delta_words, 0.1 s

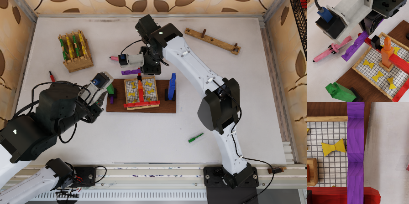R -38 728 384, -34 94 4, -11 -8 99, 10. L -153 578 234, 41 61 68, 72 25 -65, 19. Camera 856, 0 94 33, 100 0 0

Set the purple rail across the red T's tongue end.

R down 5 tipaway 0 close 10 L tipaway 0 close 1
